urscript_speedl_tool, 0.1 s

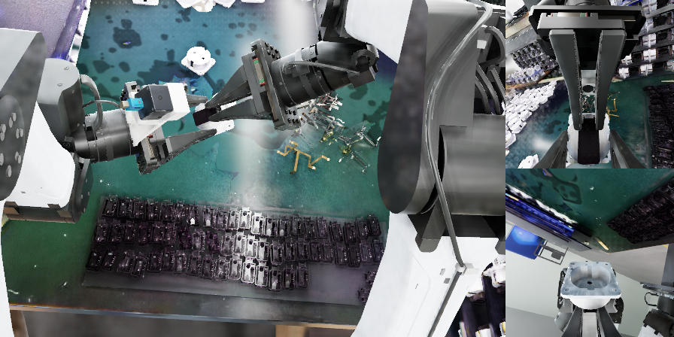R 25 508 367, -81 59 -7, 32 34 -88, 15. L 7 529 368, 92 9 37, 32 34 -88, 41. Camera 699, 12 86 49, 99 -13 0

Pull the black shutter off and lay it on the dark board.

speedl(in_tool([-0.046, 0.001, -0.001, 0.00, 0.00, 0.00]), a=5) # right
rq_move(236) # right
speedl(in_tool([-0.030, 0.001, 0.028, 0.00, 0.00, 0.00]), a=5) # left
rq_move(173) # left
